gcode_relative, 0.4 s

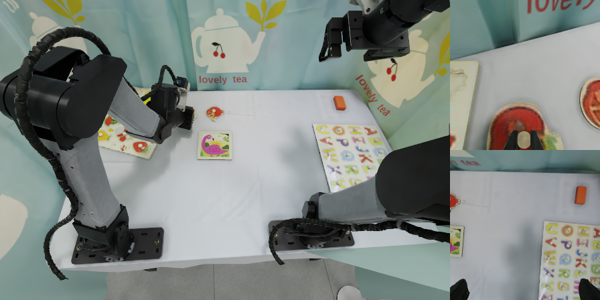R 279 -274 313, 47 1 -88, 1 -100 -1, 93. L 413 85 20, 76 -27 -58, -34 -94 0, 12. Camera -104 3 580, 54 -6 -84, -6 -100 3

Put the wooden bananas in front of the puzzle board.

T2 G91 G1 X0.9 Y0.0 Z11.1 A0.0 B0.0 C0.0 S24.4
